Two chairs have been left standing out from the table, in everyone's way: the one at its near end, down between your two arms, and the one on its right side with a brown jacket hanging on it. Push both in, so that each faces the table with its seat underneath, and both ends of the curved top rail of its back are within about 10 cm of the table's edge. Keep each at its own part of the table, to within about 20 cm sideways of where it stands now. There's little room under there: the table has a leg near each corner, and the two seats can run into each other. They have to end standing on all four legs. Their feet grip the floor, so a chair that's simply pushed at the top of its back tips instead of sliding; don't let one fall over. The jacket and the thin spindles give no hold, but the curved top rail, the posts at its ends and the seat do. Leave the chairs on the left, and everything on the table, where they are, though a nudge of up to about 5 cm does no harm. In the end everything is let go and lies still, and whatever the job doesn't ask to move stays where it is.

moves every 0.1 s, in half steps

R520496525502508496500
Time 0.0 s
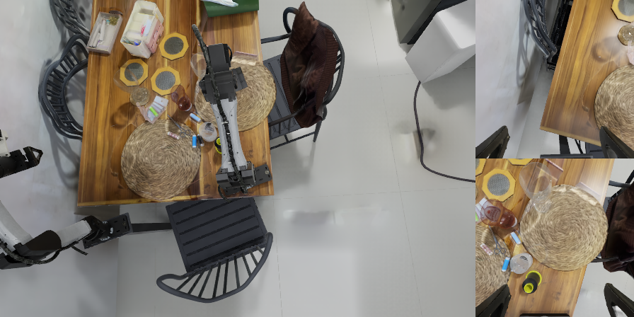C575 R462713365481587546593500537093 L296713308484588545595502531093

R541494549503516492500
R578492588505528486500
R610486616507538482500
R632492623508542478500
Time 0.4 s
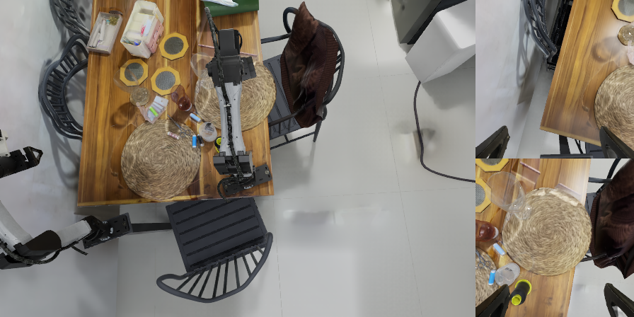C575 R471714375491588546597497526093 L296713308484588545595502531093

R642498618508542474500
R647512604504540474500
R654518595502538474500
R658530585498538474500
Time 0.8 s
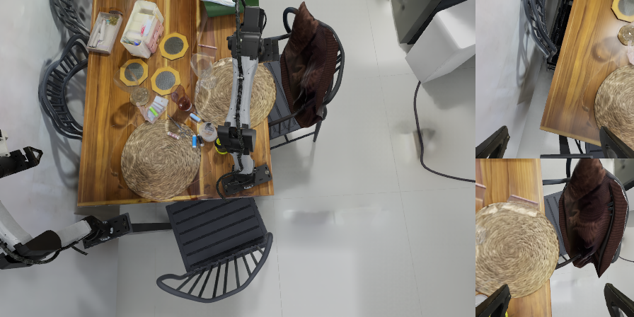C575 R497719394513588545599485501093 L296713308484588545595502531093

R661542575494536474500
R660556561492534475500
R661564551490534475500
R658574539488532477500
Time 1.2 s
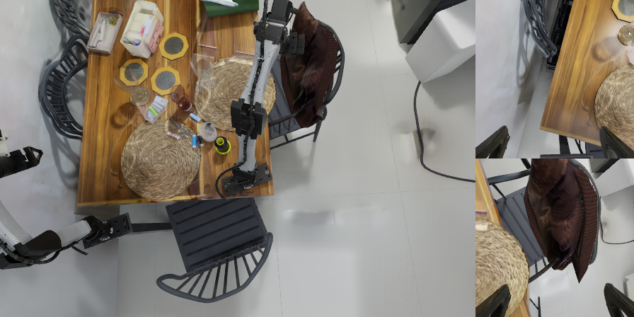C575 R522731404530589534595474484093 L296713308484588545595502531093

R656580533486530477500
R649592520481528479500
R646600510479528481500
R637610497477526482500
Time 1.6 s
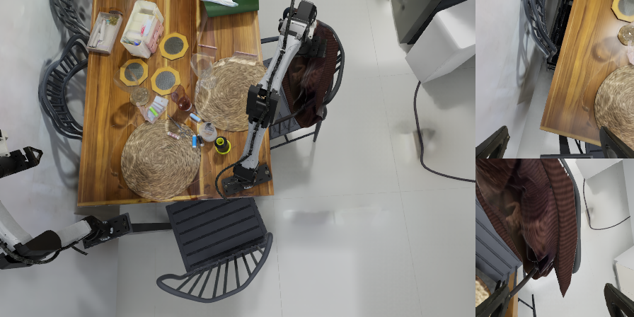C575 R541746407540589521590466474093 L296713308484588545595502531093

R631616487477524482500
R620624476475522484500
R614626470473522484500
R594608472477518486500
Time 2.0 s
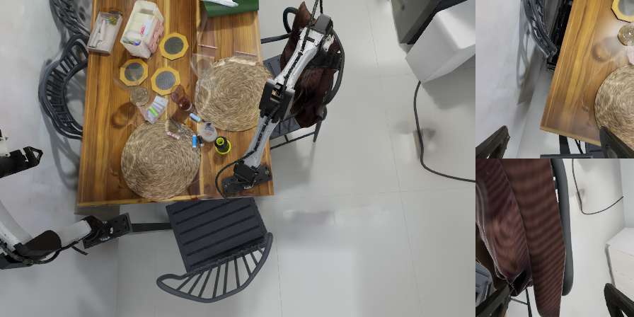C575 R560768404545589503585458469093 L296713308484588545595502531093

R576592471479514488500
R546548479487508491500
R529512490493504491500
R516492497499502492500
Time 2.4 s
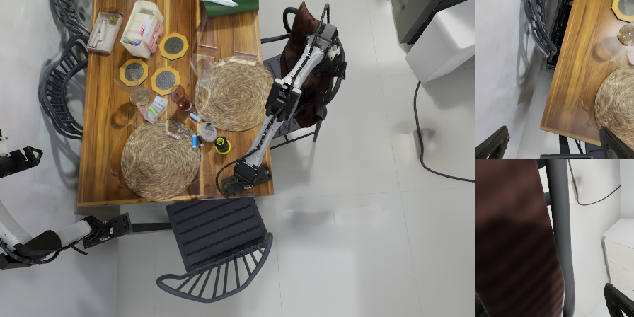C575 R567781401547588493582453468093 L296713308484588545595502531093

R514488499499500492500
R508498495
R507498492
R505500492
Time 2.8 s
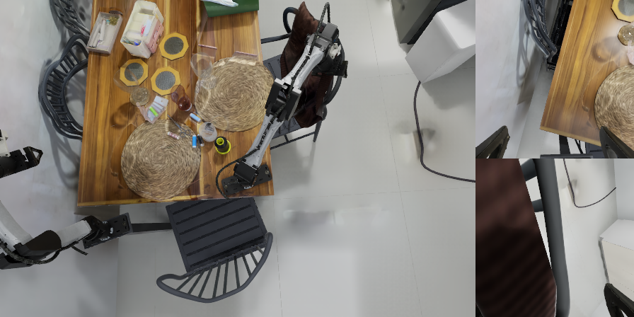C575 R569779401550586494581451468093 L296713308484588545595502531093

R502502494
R500502494
R500502496
R498504496
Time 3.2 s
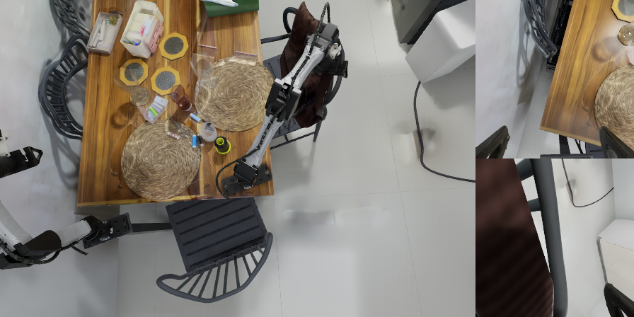C575 R569779401551586493580450468093 L296713308484588545595502531093

R498504496
R498504498
hold
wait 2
R512524495
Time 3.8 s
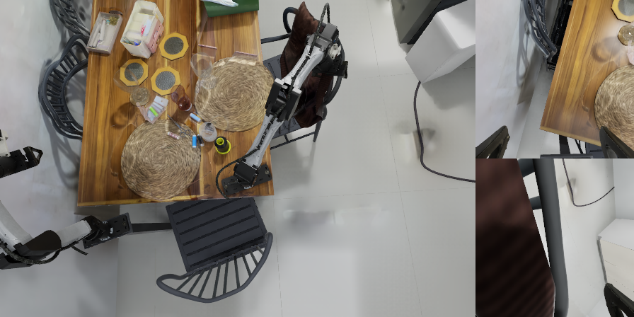C575 R569780401551586492581450469093 L296713308484588545595502531093

R527546492
R539566491
R547570493
R540566501
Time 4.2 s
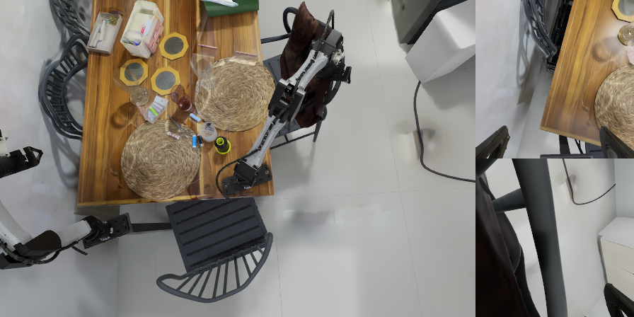C575 R575787398550586491580449468093 L296713308484588545595502531093

R530558506
R515538511
R507522515
R503512512
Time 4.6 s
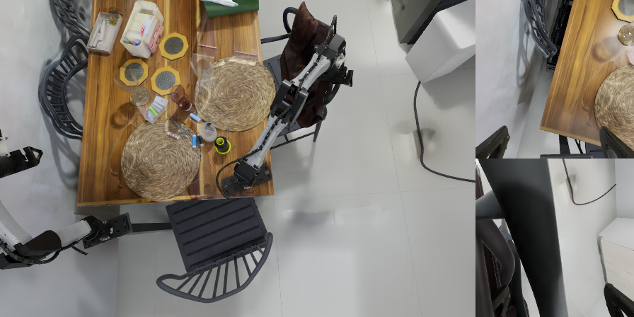C575 R577792397551586491580449469093 L296713308484588545595502531093

R501512510
R499512510
R499512508
R499512508
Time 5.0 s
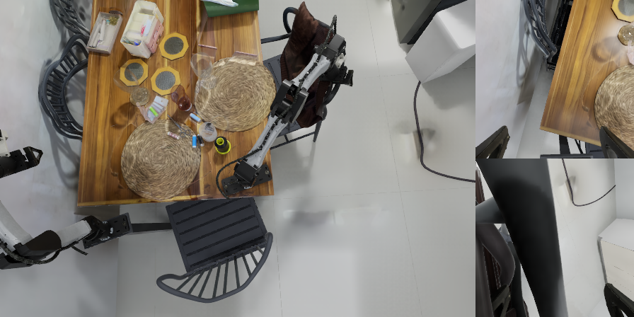C575 R578792398551585492580449469093 L296713308484588545595502531093

R498510506
R498508504
R496508502
R496506500
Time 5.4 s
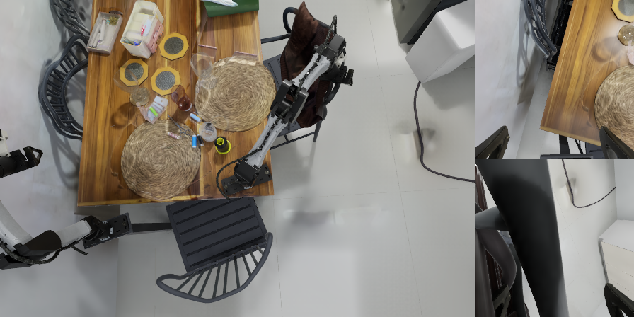C575 R578793399551586493580449468093 L296713308484588545595502531093

R496506498
R496506498
R496506498
R496506498
R496506498
R496506498
R496506498
R496506498
R496506498498500502460
R498504498498500502460
R498504498498500502460
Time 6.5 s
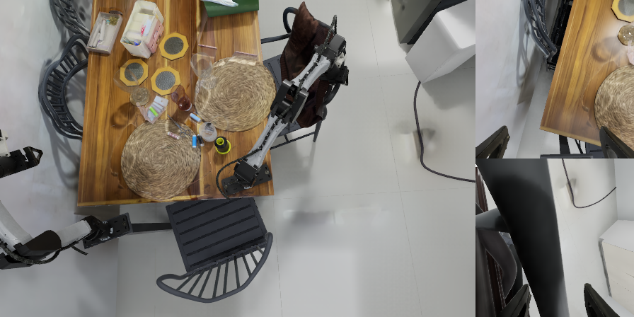C575 R578793399551586493580450468050 L296713308484588545595502531093

R498504498500500502460
R498502496498500502460
R503500492494496500470
R503500492494498500470
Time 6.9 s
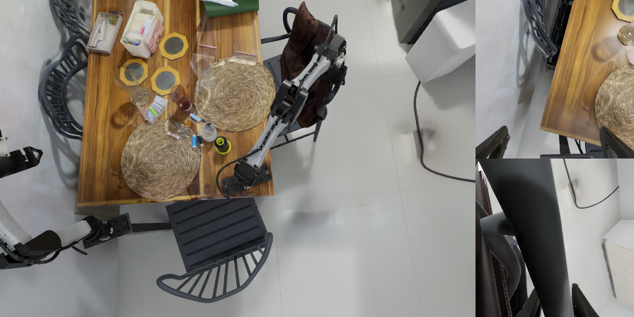C575 R577793400550586495580451466030 L296713308484588545595502531093

R501500492494498500470
R504466498497498492490
R508432503497500484490
R508400505500502476490
R514366505502504468490
R508372495502506470490
R503374484502508470490
R496378470500510472490
R487382455500516474490
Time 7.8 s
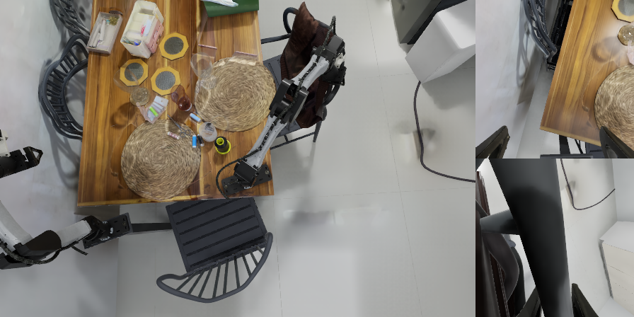C575 R577793399553585495579449467030 L296713308484588545595502531093

R478386442502520478490
R473390432499524480490
R464396419499526482490
R458400413499528482490
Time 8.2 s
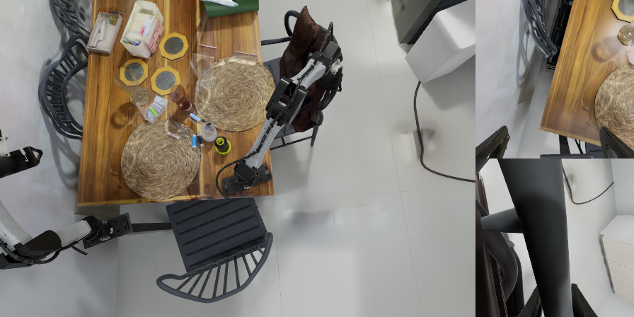C575 R574793392553584493578448464029 L296713308484588545595502531093

R449404402499532484490
R445408400499532484490
R443412402499532484490
R439418399499534484490
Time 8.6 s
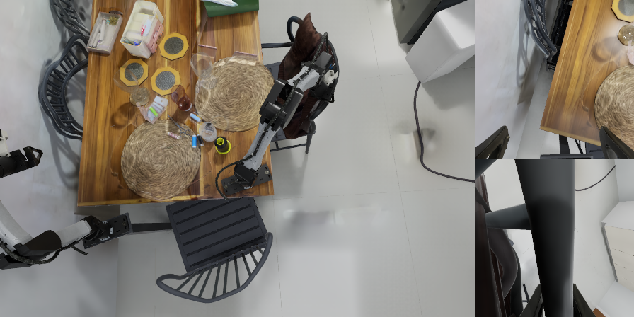C575 R564793378551585487575448458027 L296713308484588545595502531093

R437422399499536486490
R435426399499538486490
R431430401497538486490
R427432399497538486490
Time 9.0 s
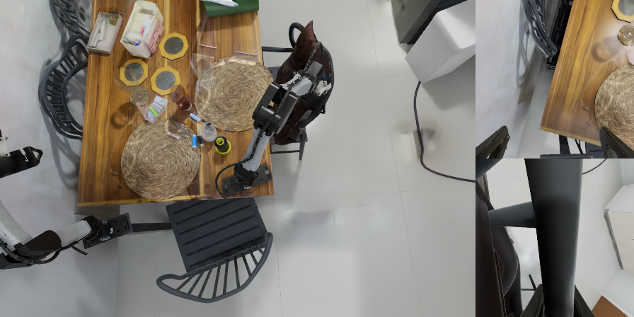C575 R554793367549585481571448452026 L296713308484588545595502531093

R423436398497538488490
R421440396497538488490
R419442400501542488490
R419446402503544488490
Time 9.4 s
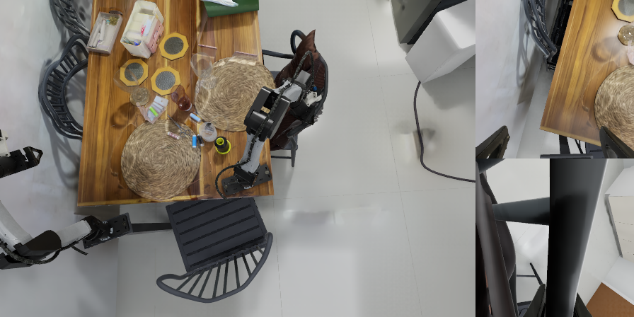C575 R543792355547584474569447451022 L296713308484588545595502531093

R418448408505544488490
R500500500500500500490
R500500500
R517496521
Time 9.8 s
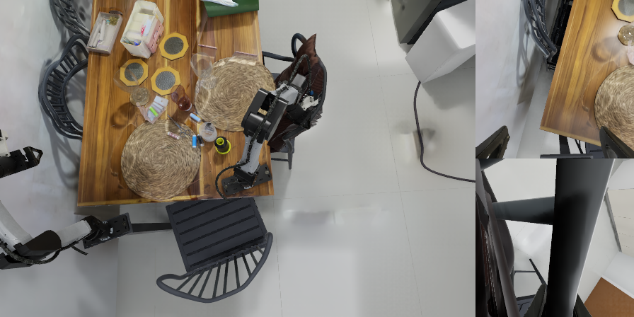C575 R540792351547584471567445449022 L296713308484588545595502531093

R522496526
R520496525
R516496523
R515496521
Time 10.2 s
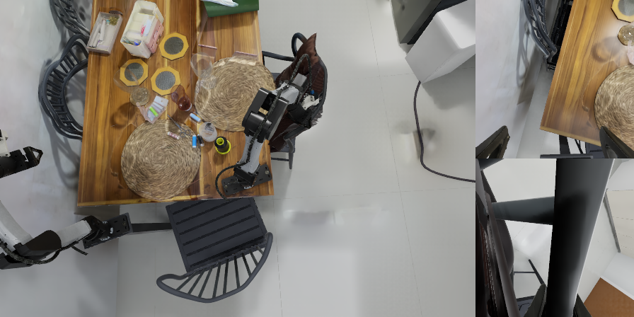C575 R541792352547583471567445450022 L296713308484588545595502531093

R515496521
R511496521
R511496519
R507496519
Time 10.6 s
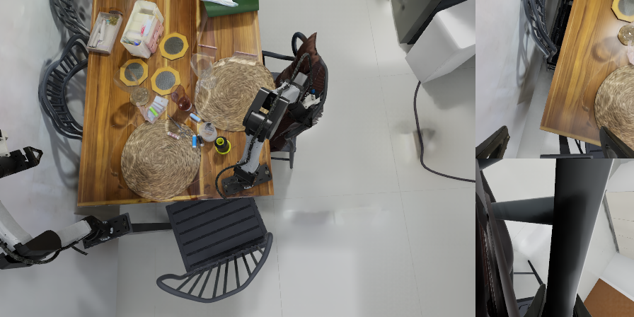C575 R542792353548583471567444451022 L296713308484588545595502531093

R505496516
R505496516
R503480516512516497490
R501464518519536493490
R501448520517534491490
R499436516515532487490
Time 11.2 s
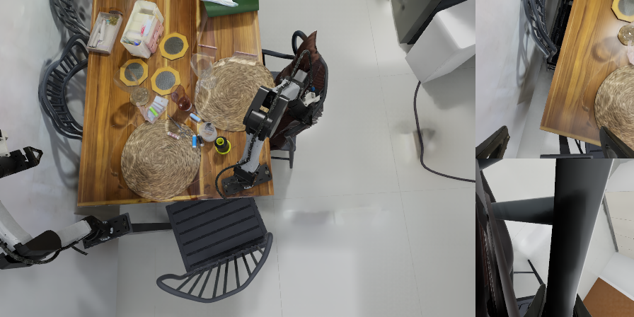C575 R541791355547583470567444451022 L296713308484588545595502531093

R492444499515534487490
R489448491517534487490
R481450481517534489490
R474452472515536489490
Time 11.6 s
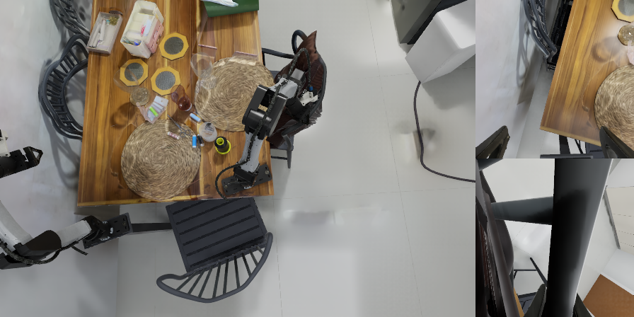C575 R538791355546583469565444449022 L296713308484588545595502531093

R463452461515538489490
R453452453515540491490
R467464458517538493490
R484474465518534495490
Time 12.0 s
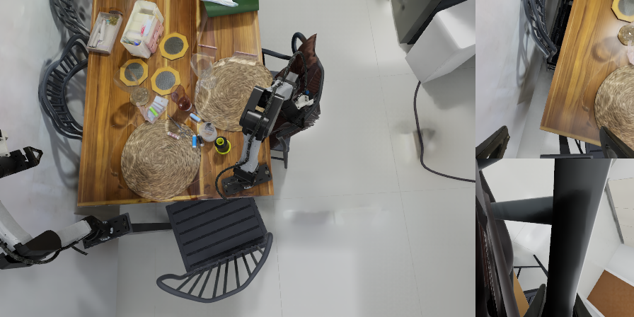C575 R533792352545583467563444445022 L296713308484588545595502531093

R494486470520532497490
R498496472520532497490
R500494476520530497490
R500494478520530497490
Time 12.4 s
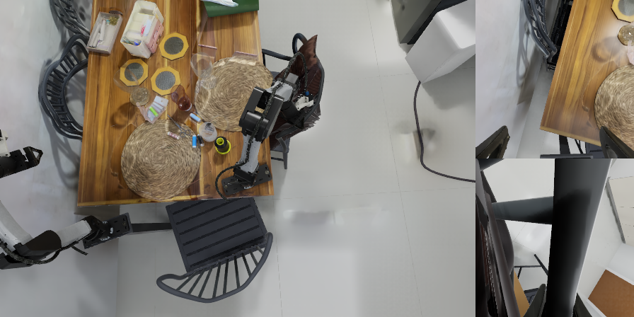C575 R533792351545583468562445445022 L296713308484588545595502531093

R500494478520530497490
R500494478518530497490
R500494478518530497490
R500494478518530497490
R500494478518530497490
R500494478518530497490
R500494478518530497490
R500494478518530497490
R500494478518530497490
R500494478518530497490
R500494478518530497490
R510492503510514499540
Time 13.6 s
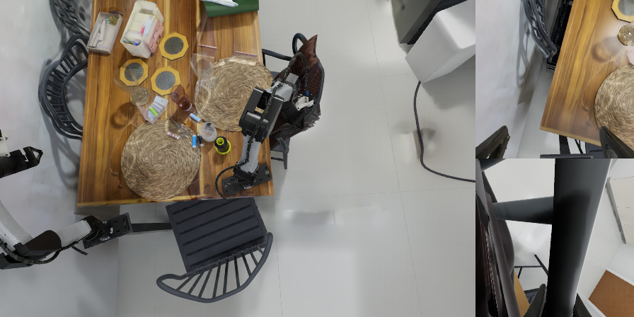C575 R533792351544584468563446444025 L296713308484588545595502531093

R520492527502496500540
R514474535502494500540
R505454536500494498534
R489422543500496498529
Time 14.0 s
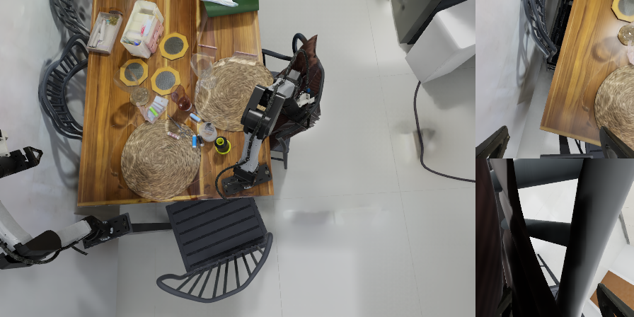C575 R534793355542585469564448444079 L296713308484588545595502531093

R484394561502496494514
R490382591505476484500
R495384602504460478500
R508402593500442472500
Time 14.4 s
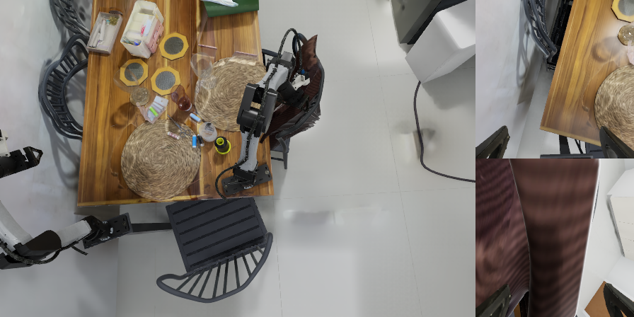C575 R531781369546585476569448449092 L296713308484588545595502531093

R524412592500430466500
R538424591503422460500
R545422597511418457500
R549418604515416455500
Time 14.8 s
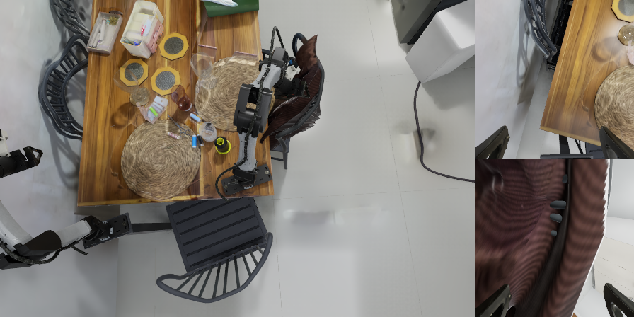C575 R532778380559580494579441485092 L296713308484588545595502531093

R552412616521414453500
R557414628525412452500
R561416633527412452500
R572432643529418456500
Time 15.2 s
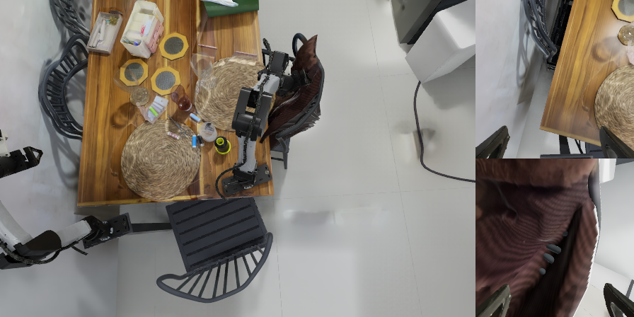C575 R536779393565573523571432518092 L296713308484588545595502531093

R583442654531424460500
R577464636528446468500
R564478613524466476500
R542452583525482480500
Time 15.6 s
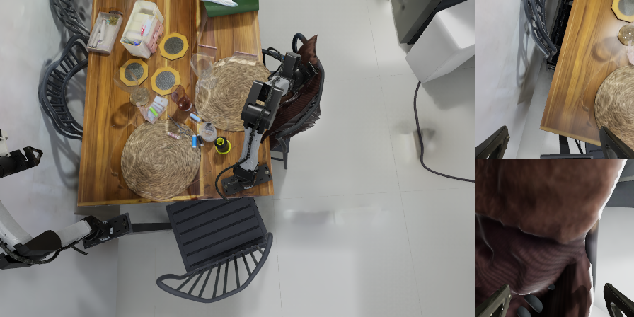C575 R545787406561569539561428533092 L296713308484588545595502531093

R530424564529490482500
R525410546529496484500
R523414538527500486500
R524416534525502486500
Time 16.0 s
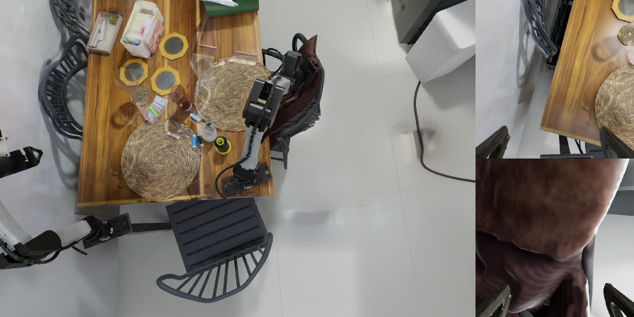C575 R546787410560567544557426534092 L296713308484588545595502531093

R524418532525502486500
R522424528523502488500
R517436517519502491500
R511450511513502493500
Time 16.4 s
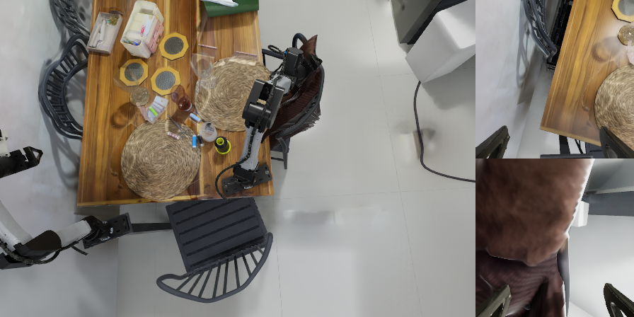C575 R548780413563560549554421528092 L296713308484588545595502531093

R506468506508502497500
R502488502
R498504496
R496510494
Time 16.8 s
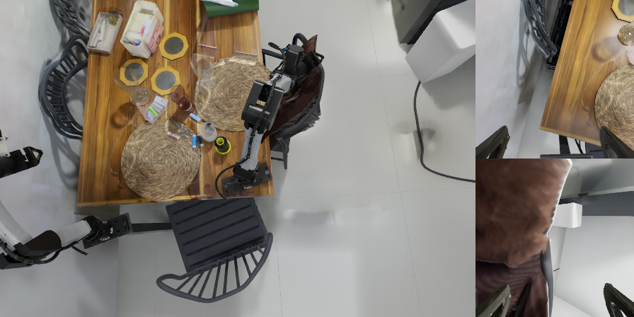C575 R549776415564557551553419525092 L296713308484588545595502531093

R498510494
R496510494
R496510494
R496510494
R496510496
R496510496
R496508496
R496508498
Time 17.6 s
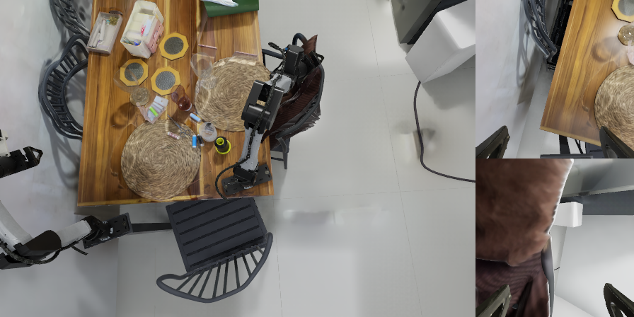C575 R549776414564558550553419525092 L296713308484588545595502531093

R498506498
R498506498
R498506498
R521522514
R542540527
R561552540
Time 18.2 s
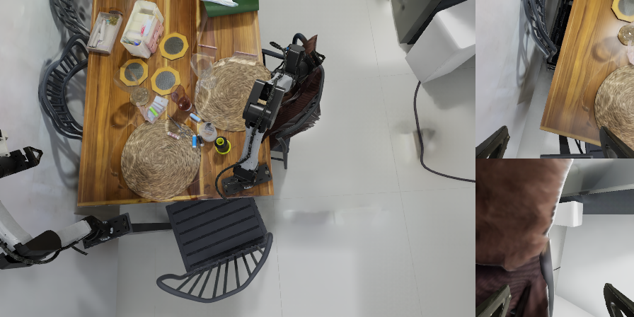C575 R550777415564558550554419525092 L296713308484588545595502531093

R569564547
R557554542
R543540541500494498500
R526524532500492498500
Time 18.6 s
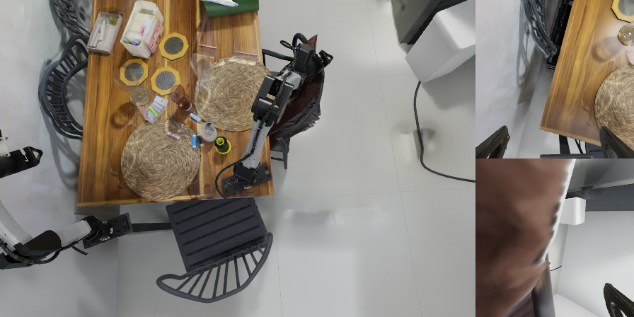C575 R560786420566559548555420524092 L296713308484588545595502531093

R514514523500492498500
R507512515498494498500
R507512513498494498500
R507512513
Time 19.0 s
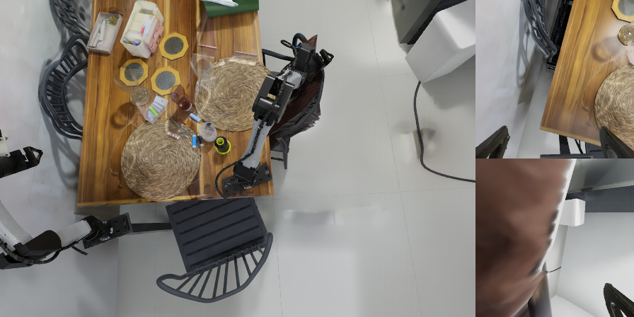C575 R561786421565558548554419524092 L296713308484588545595502531093

R507512513
R505512510
R504510506
R504502504
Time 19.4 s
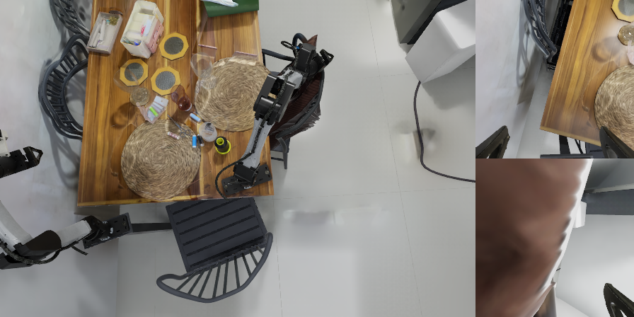C575 R561788422565559549553420526092 L296713308484588545595502531093

R502496504
R502494502
R502496502
hold
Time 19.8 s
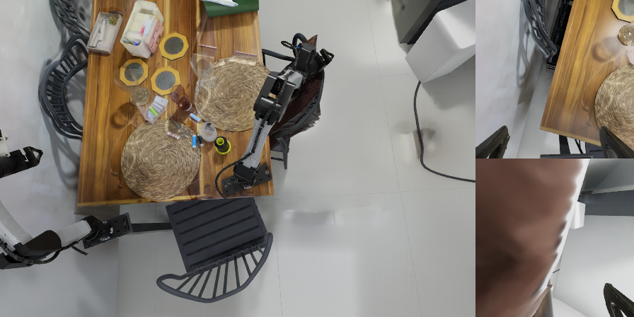C575 R562788423565558549553419526092 L296713308484588545595502531093

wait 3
R502492506500498502500
R505484514498496502500
R490476501
R471476484496496502500
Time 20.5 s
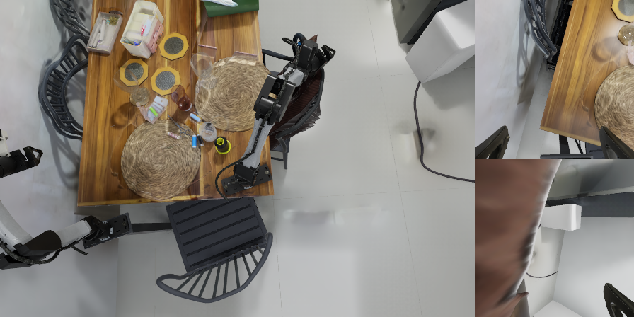C575 R563784425565557551552418525092 L296713308484588545595502531093

R448476462492498503500
R437456454494498504500
R435428459
R432418463
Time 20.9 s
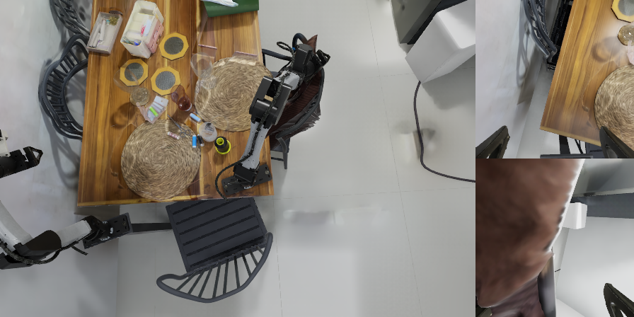C575 R556782418562560550553420529092 L296713308484588545595502531093

R460456473506504498500
R487502481504508498500
R514534497502510500500
R528546508500508502500
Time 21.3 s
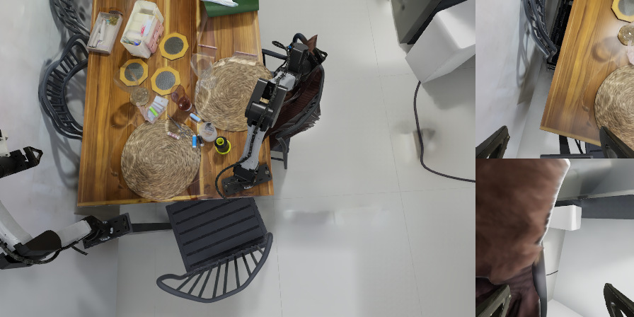C575 R553779418563558552552419527092 L296713308484588545595502531093

R533550512498506502500
R539534517
R535518516
R527512520
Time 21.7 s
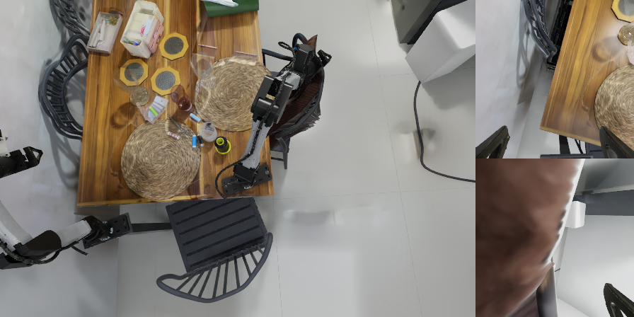C575 R559785420564558549553419526092 L296713308484588545595502531093

R519512517
R515514513
R507512509
R502508504
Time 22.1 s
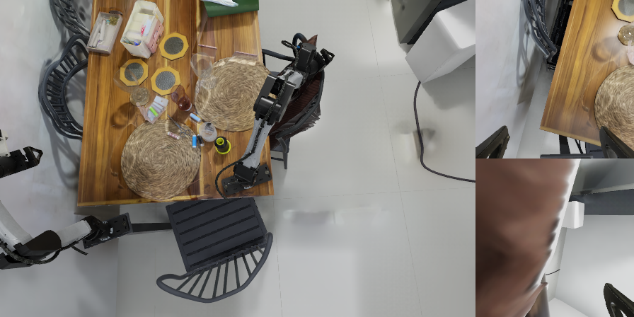C575 R562787422565558550553419525092 L296713308484588545595502531093

R498506500
R498504500
R498504500
R498504500
R498504500
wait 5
R501490508500498502500
R505482514500496502500
R490470503
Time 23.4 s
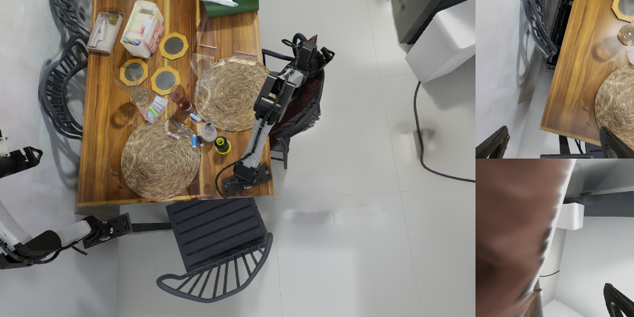C575 R562785424564557551553419525092 L296713308484588545595502531093

R473468484
R454466463
R443446454
R439422460
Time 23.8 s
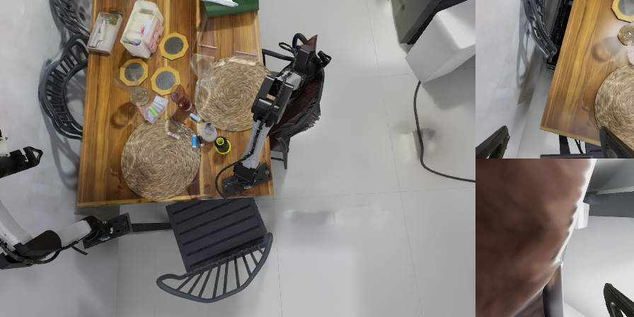C575 R557785419562561549554421529092 L296713308484588545595502531093

R436412463506500496500
R466450476506506496500
R493494483504510498500
R522524498502510498500
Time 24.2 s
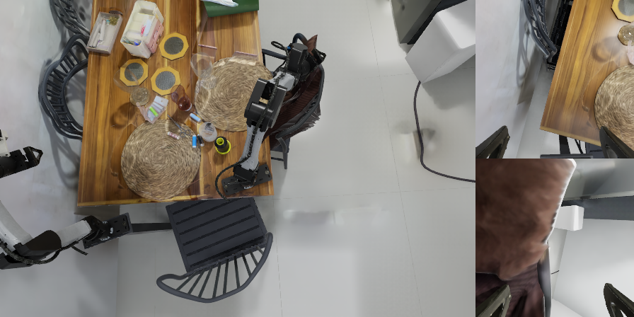C575 R552778417562559552553420528092 L296713308484588545595502531093

R533538508502508500500
R541538517502508500500
R545522519504506498500
R541506521506504496500
